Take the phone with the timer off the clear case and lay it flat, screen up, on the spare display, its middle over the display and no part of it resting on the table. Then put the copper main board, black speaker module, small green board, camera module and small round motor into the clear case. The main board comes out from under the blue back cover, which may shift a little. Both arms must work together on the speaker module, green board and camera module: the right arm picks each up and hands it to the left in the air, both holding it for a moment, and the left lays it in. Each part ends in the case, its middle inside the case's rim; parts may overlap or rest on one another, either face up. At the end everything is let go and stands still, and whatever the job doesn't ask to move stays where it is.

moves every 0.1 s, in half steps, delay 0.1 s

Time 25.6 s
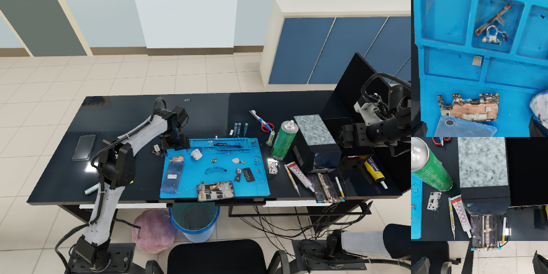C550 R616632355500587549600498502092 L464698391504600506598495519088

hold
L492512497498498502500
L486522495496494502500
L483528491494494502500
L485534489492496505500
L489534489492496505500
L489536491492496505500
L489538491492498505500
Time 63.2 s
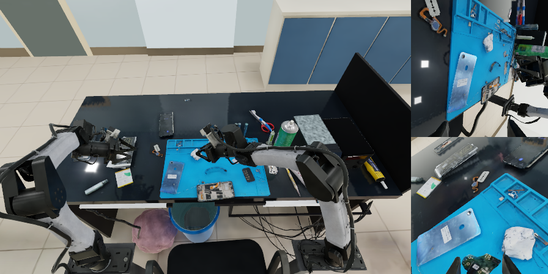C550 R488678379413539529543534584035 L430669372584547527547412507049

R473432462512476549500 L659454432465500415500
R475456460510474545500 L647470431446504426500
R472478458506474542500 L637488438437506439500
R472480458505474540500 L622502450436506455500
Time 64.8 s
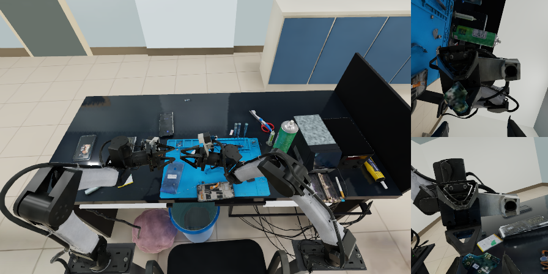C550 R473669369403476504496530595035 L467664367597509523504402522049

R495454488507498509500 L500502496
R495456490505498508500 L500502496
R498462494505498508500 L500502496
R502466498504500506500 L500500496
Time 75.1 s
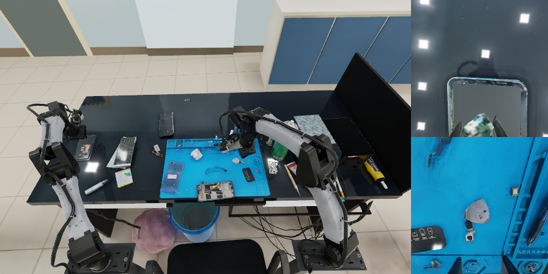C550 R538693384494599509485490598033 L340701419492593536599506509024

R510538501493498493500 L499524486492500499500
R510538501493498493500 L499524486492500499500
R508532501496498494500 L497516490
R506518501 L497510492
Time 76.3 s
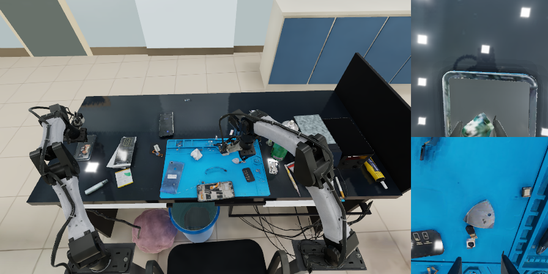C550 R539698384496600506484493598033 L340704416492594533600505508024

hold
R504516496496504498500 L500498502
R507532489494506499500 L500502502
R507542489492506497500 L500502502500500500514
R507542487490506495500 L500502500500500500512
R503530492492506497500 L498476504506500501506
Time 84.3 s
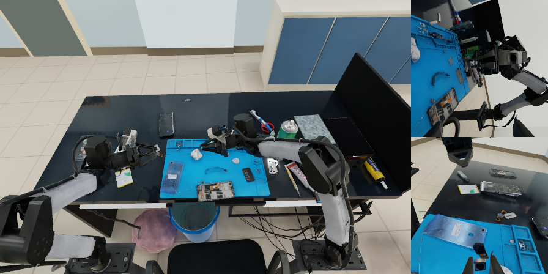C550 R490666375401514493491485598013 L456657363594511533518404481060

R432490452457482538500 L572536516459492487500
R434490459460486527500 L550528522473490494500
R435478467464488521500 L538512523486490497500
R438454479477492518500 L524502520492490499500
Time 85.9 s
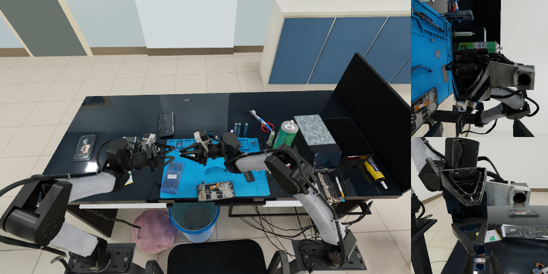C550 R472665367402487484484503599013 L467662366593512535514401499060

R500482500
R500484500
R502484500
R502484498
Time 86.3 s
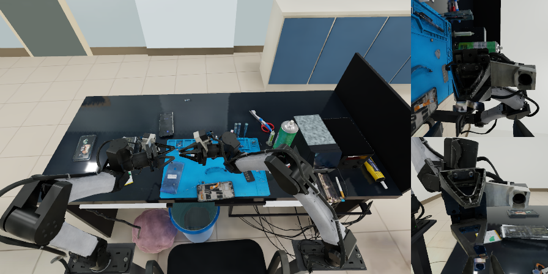C550 R472665367402487485484503599013 L468662366593512535514401499060

R502486498
R502486498
R502486498
R502488498
R500492498
R500500500
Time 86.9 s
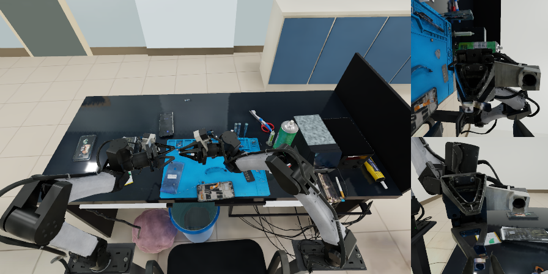C550 R472663367402486485484502599013 L468662366593512535514401499060

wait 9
L506500501
L514502503
L521502506
L523502510
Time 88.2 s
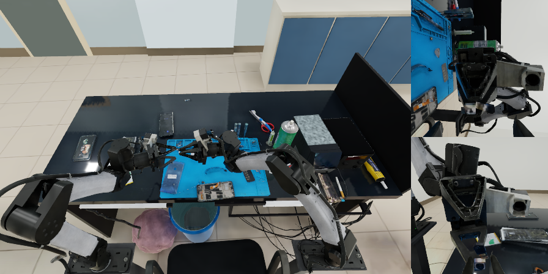C550 R472663367402486485484502599013 L470662366593513533514401499060

L519498512
L517498513
L513496511
L509496509
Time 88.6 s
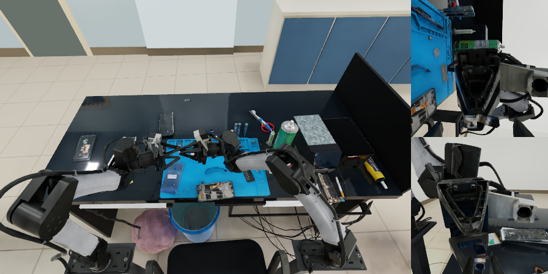C550 R472663367402486485484502599013 L473663367593513533514401500060

L505496508504498500495
L502496506504498500495
L500496504504500500495
L500494504504500498495
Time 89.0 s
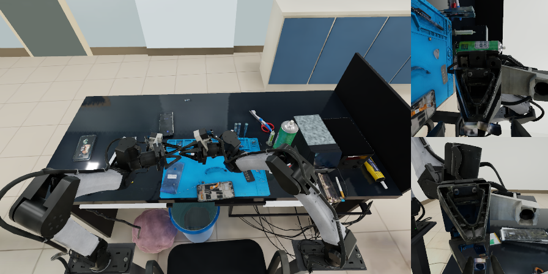C550 R472663367402486485484502599013 L474663367593514533514401500055

L500494504504500498495
L500496502
hold
hold
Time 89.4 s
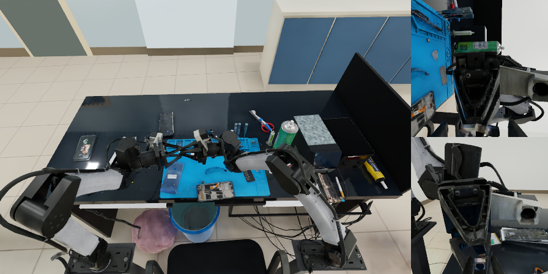C550 R472663367402486485484502599013 L474663368593512534514401498051

hold
L498500500500500500495
L498500500498500500495
L498500500500498500495
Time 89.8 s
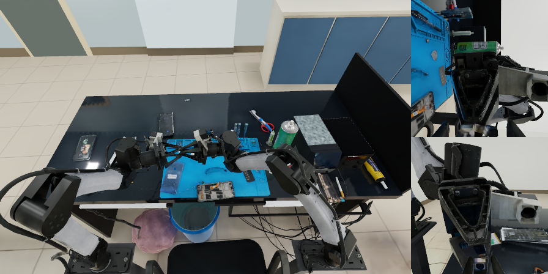C550 R472663367402486485484502599013 L474662368593512534514401498047

L498500502500498500495
L498500500500498500495
L500500500500500500495
L500500500500500500495
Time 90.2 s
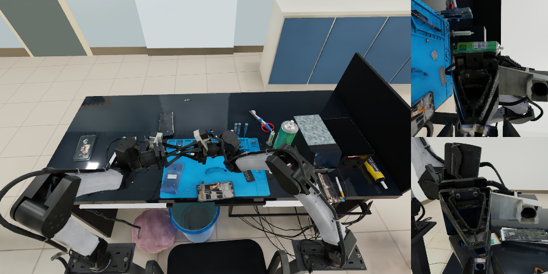C550 R472663367402486485484502599013 L474662368593512534513401498040

L500500500500500500495
L500500500500500500495
L500500500500500500495
L500500500500500500495
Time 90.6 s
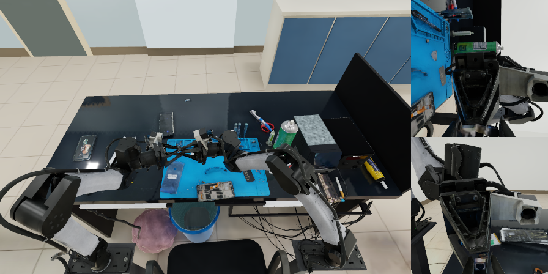C550 R472662367402486485484502599013 L474662368593512534513401498034

R500504498 L500500500500500500495
R500504498 L500500500500500500495
R500504498 L500500500500500500495
L500500500500500500508
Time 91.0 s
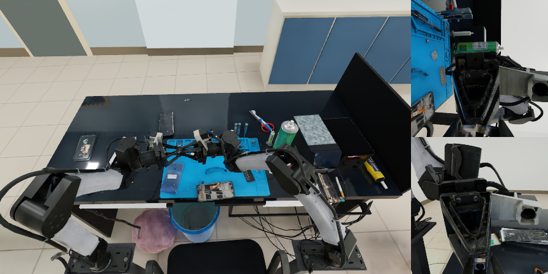C550 R472662367402486485484502599013 L474662368593512534513401498033

R500504500
hold
hold
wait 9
R502504500500500500516
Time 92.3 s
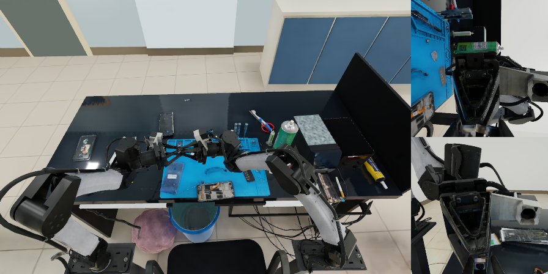C550 R472662367402486485484502599013 L474662368593512534513401498033

R500502498500500500516
R500502500500500500509
hold
hold
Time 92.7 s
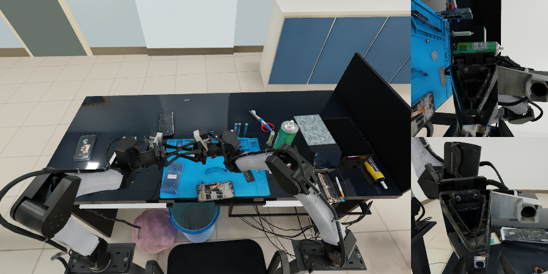C550 R472663367402486485484502599027 L474662368593512534513401498033

hold
R508500499 L488498495
R516500501 L477498492
R528502504 L458496483
R539498509 L438494475
R551492508 L417494473
R565482513 L407496474502506504500
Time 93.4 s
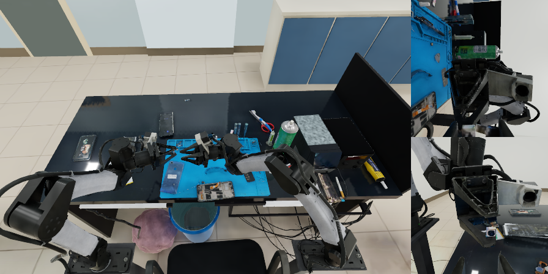C550 R475668365402487483483503598027 L465661368592512537513401500033

R577468514500504502500 L393504487503508514500
R585446507502506502500 L385506498508510521500
R590426498500512500500 L385492522521510534500
R595420490500518498500 L389474543536514545500
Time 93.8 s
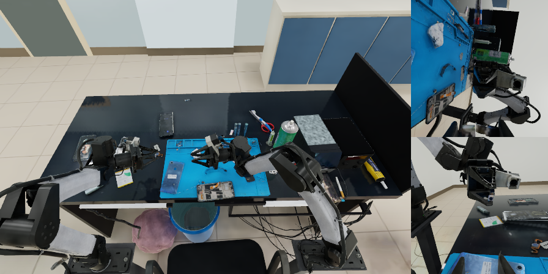C550 R487670366401491487486509599027 L445668369588529537523405520033

R595420488495526492500 L388478558545516554500
R593426488493534487500 L385496570547516560500
R590426492495542484500 L380512572542512567500
R586426495499546484500 L374518573534510571500
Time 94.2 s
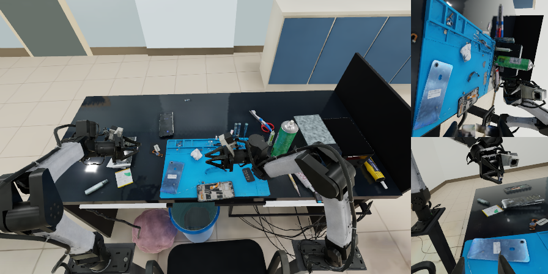C550 R501665360400503498499522598027 L426666378580548536547413512033

R586428499500548482500 L370524571526508572500
R588434501500548482500 L366528572520506573500
R591434502502550482500 L363532568512504571500
R591438502500550480500 L363532564508500570500
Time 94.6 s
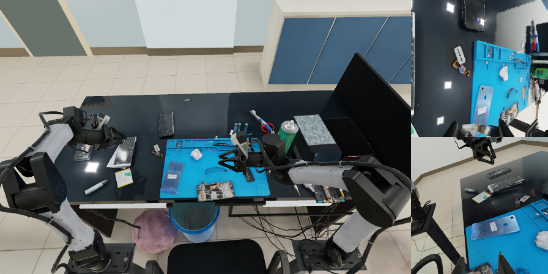C550 R514659355403519517522529593027 L407668391560569540574433505033

R591442502498550478500 L361532562506498570500
R591442502498548478500 L360532558502498568500
R590444500498548480500 L358532556498496568500
R588438501500548480500 L356532554496496569500
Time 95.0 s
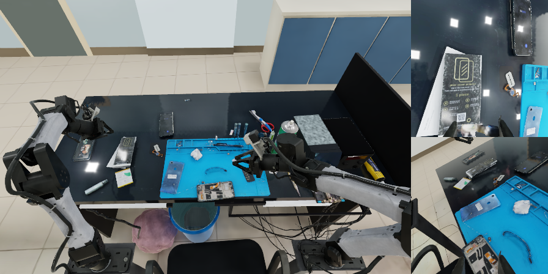C550 R528656350414540533547532582027 L387671403533583545592461505033

R585426503500548482500 L356532552496494567500
R585416505501550484500 L354530552496494567500
R583416503501548484500 L354530550495494561500
R582422499499548484500 L354530550497494554500
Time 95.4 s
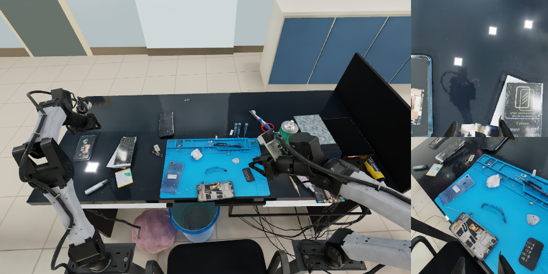C550 R541652347432557545568528568027 L366674414504589546599492508033

R584426501499548484500 L361540546497496540500
R586430499499548484500 L373552541498498528500
R588432499499548484500 L404570524495500516500
R590436498498548482500 L433582512493502509500
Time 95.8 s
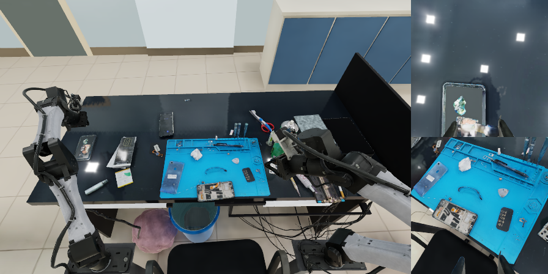C550 R555648344453572550584521549027 L346681423488587548599508511033

R592438500498548482500 L464576503490504503500
R593444504498548482500 L480564502492504501500
R593452506498548482500 L490554499492504499500
R595458506498548480500 L490550495492502499500
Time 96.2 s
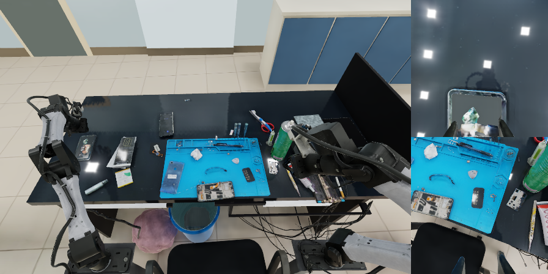C550 R568643340474583550595511531027 L343692424488589544599508510033

R591458508501542484500 L491548493492502499500
R587460509503536488500 L491548491492502499500
R579464505505528492500 L493542491492500499500
R570466502508522495500 L493546489490500497500
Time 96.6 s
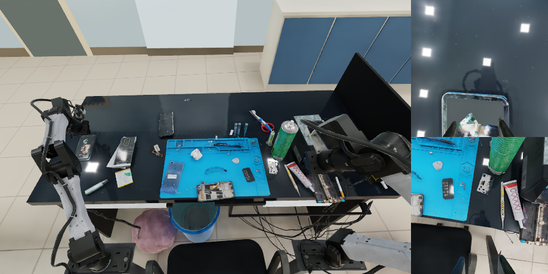C550 R581641339492587548599502513027 L343697424489590542599508509033

R558468501508514497500 L493546489490500497500
R552468498510508497500 L495538488492500499500
R540468495510502499500 L493526489
R530470494510500501500 L493520489
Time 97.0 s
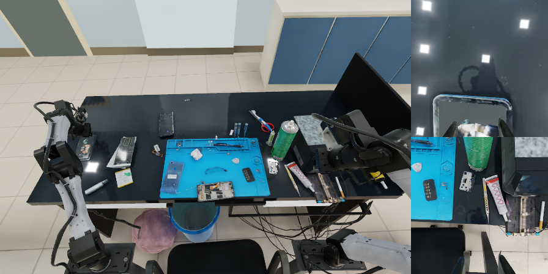C550 R589640340498588547600499505027 L343701424490591540599507509033

R520472494510498503500 L495518486494500499500
R512474495510498503500 L495510488
R508474495510498503500 L493510489
R508476497510500503500 L493510489
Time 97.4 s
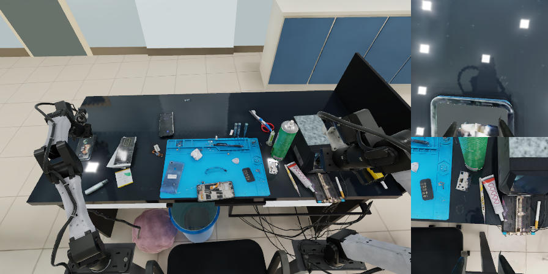C550 R590640339498588547600499507027 L343702423490591540599507509033

R508476497510500503500 L493510489
R510476497510502503500 L495508488
R508478497510500503500 L495508492
R504486500506500501500 L498508494
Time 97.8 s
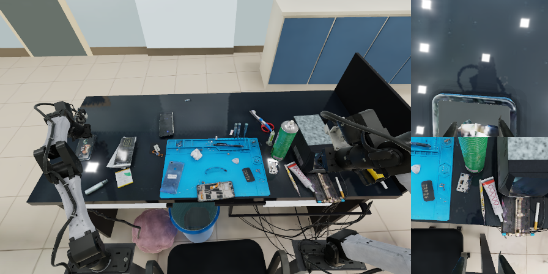C550 R591637339497586550600500506027 L343702423490592539599506509033

R500494502 L500506496
L502506498
L502506498
L502506498
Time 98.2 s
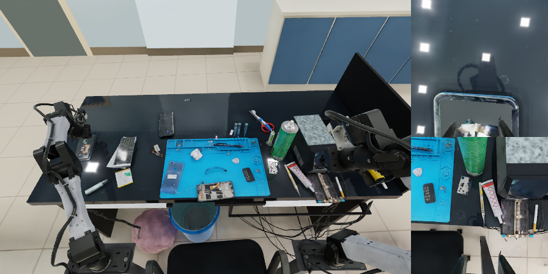C550 R592636339497586551600500507027 L343703422490592538599507509033

L502506498
L502506498
L500504500
hold
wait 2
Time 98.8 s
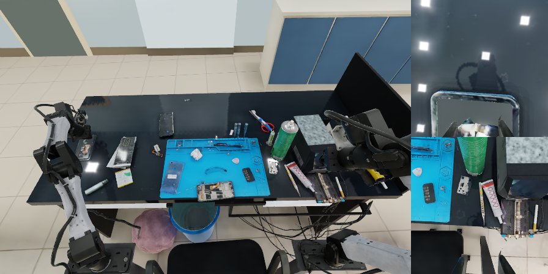C550 R592637339497586551600500507027 L343704422491592537599506509033

L498494504
L498492504
L498492504
L498494504
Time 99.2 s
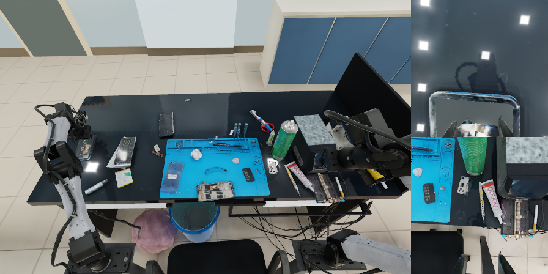C550 R591637339497586551600500507027 L343704422491592537599506509033

L498494502
L500494502
hold
hold
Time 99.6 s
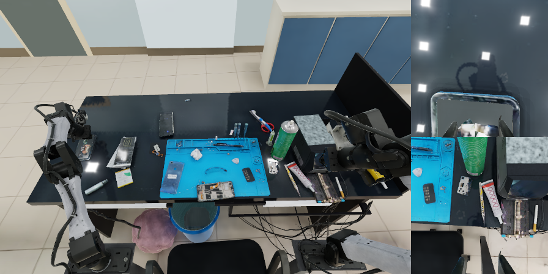C550 R591637339497586551600500507028 L343704422491592538599506509033

L500498500500500500514
L500498500500500500510
hold
hold
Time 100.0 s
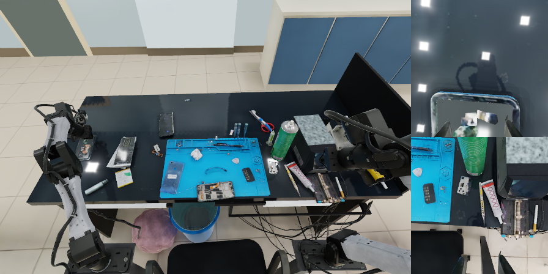C550 R591637339497586551600500507028 L343704422491592538599506509044

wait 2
L498482504504500502500
L499466506506500503500
L497442506510500505500
L495420510515500507500
L505398514517500507500
L513382517521500508500
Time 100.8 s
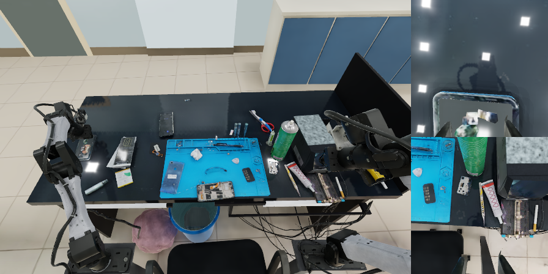C550 R591637339497586551600500507028 L342701422490592539599507509044

L536382521520500504500
L556392523518500502500
L588424525512500495500
L614454525505500490500
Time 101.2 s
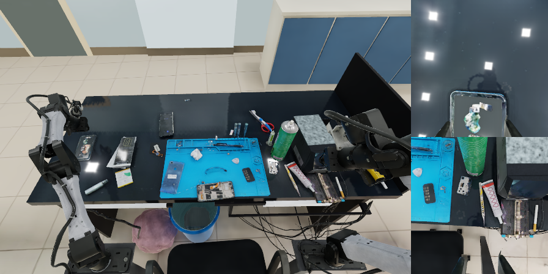C550 R591637339497586551600500507028 L347687425488587547599509509044

L638472521501500486500
L650476516499498484500
L663470510498496482495
L671462504498494482495
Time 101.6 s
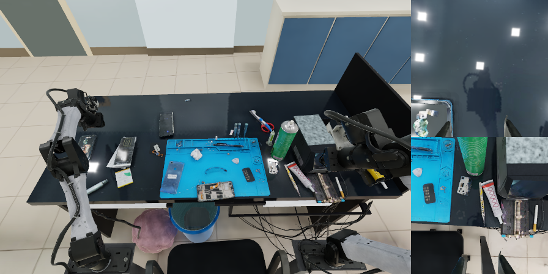C550 R591637339497586551600500507028 L369688430495589545600502506042

L674462493496494480495
L673462485496492480495
L671466476497490482495
L668468468495490482495
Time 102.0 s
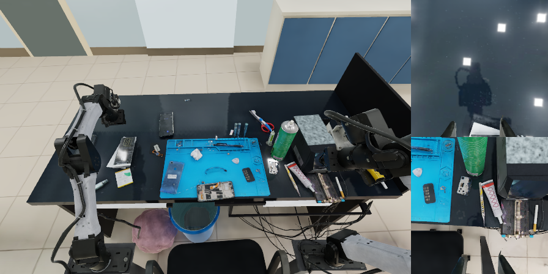C550 R591637339497586551600500507028 L398686429504591541600494505035

L665468460493490483495
L663468452493490483495
L660470440493490485495
L657468433491490487500
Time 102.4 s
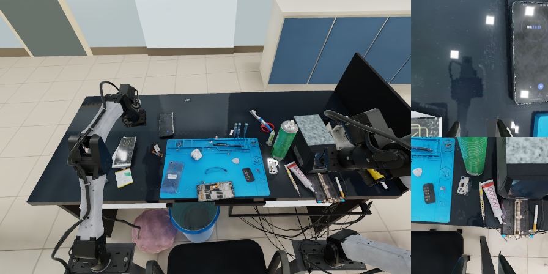C550 R591637339497586551600500507028 L426685423510593536599487505028

L654468423491490487495
L650468417491488487495
L643470408489488489495
L638472400489488489495
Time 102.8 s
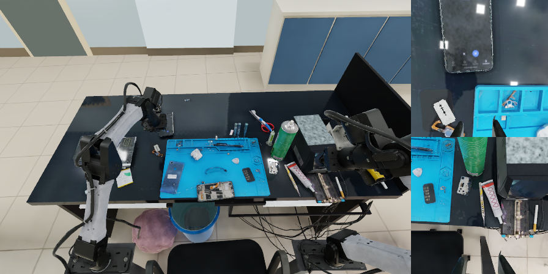C550 R591637339497586551600500507028 L452684412515594530598482506022

L631474391489488491495
L625478385487488491500
L616480378485486493500
L610486372486486495500
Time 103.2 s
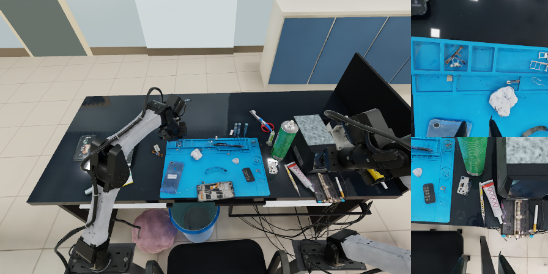C550 R591637339497586551600500507028 L474683394518596523597479508018

L596492372486486497500
L584496375486486499500
L563502386486486503500
L550506397488486503500
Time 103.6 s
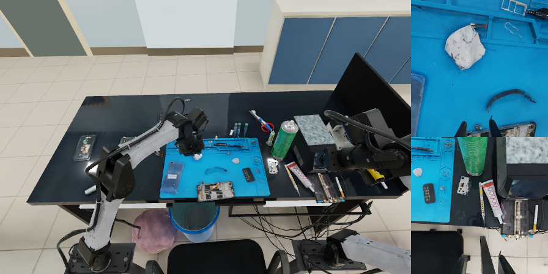C550 R591637339497586551600500507028 L491685375518597515597481512018

L535510415490488505500
L524512426491490507500
L513516445493490507500
L504526455493492509500
